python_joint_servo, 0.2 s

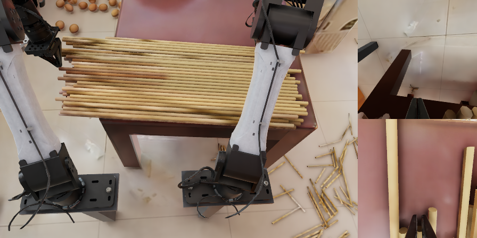R joints -17 136 108 -66 19 77, 404 -357 15, -16 -29 -94, -99 8 14, 8. L joints 16 133 102 -70 5 -69, 382 275 7, -17 -13 -98, 98 -9 -16, 3. Camera -124 -36 608, 46 -6 -89, -5 -100 4
right.servo_j([-0.290, 2.374, 1.885, -1.154, 0.332, 1.352])
right.gripper.move(0.008)
left.servo_j([0.281, 2.322, 1.774, -1.222, 0.085, -1.213])
left.gripper.move(0.003)

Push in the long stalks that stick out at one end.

right.servo_j([-0.267, 2.369, 1.884, -1.193, 0.301, 1.381])
